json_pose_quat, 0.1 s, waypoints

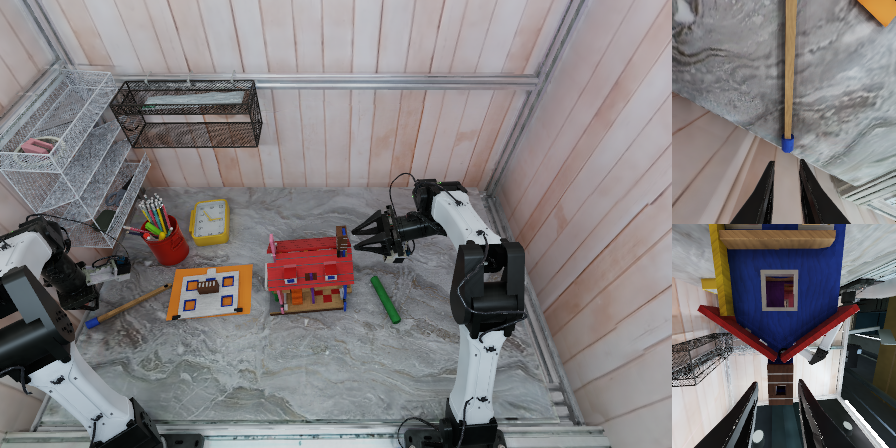R 376 -122 218, -8 96 -26, -100 -7 2, 39. L 299 510 85, 1 5 -100, -83 -56 -3, 26. Camera -124 -62 877, 64 -1 -77, -1 -100 0
{"right": {"position": [0.376, -0.122, 0.218], "rotation": [0.408, -0.579, 0.545, 0.450], "gripper": 0.039}, "left": {"position": [0.299, 0.510, 0.085], "rotation": [0.022, -0.884, 0.467, 0.007], "gripper": 0.026}}

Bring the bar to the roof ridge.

{"right": {"position": [0.376, -0.121, 0.218], "rotation": [0.411, -0.576, 0.545, 0.450], "gripper": 0.037}, "left": {"position": [0.303, 0.505, 0.073], "rotation": [0.009, -0.880, 0.474, 0.004]}}
